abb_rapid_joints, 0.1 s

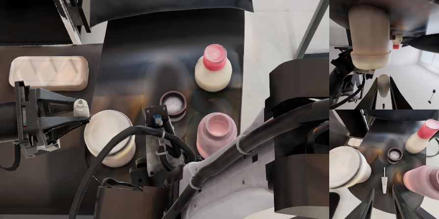R joints 68 102 33 -7 43 70, 208 -28 669, 70 -10 -71, -14 -99 0, 35. L joints 1 133 70 -66 78 -52, 299 69 727, -12 -98 -18, 99 -12 -2, 22. Camera -5 9 1328, 40 -9 -91, -32 -95 -5
T_ROB_R: MoveAbsJ [67.6,102.1,32.6,-7.0,43.5,70.3], vmax, fine, tool0;
T_ROB_R: g_MoveTo 35.5;
T_ROB_L: MoveAbsJ [1.3,132.9,70.3,-66.0,77.7,-51.7], vmax, fine, tool0;
T_ROB_L: g_MoveTo 21.9;

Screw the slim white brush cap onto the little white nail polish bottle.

T_ROB_R: MoveAbsJ [66.2,109.8,30.2,1.8,42.9,67.2], vmax, fine, tool0;
T_ROB_R: g_MoveTo 40.1;
T_ROB_L: MoveAbsJ [1.3,132.9,70.2,-66.0,77.7,-51.7], vmax, fine, tool0;
T_ROB_L: g_MoveTo 0.0;
